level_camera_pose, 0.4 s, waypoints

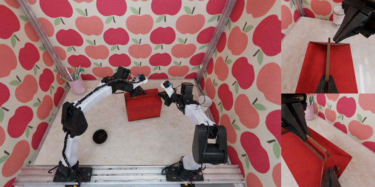R 107 649 543, -74 35 58, 61 -2 79, 0. L 7 638 548, 82 56 13, 18 -4 -98, 6. Camera 861, -1 76 65, 100 2 0
R527662386426535558561498579000 L502659387582556513518496402006

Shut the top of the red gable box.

R527663385425536556560500580000 L502658387582555514518498402020
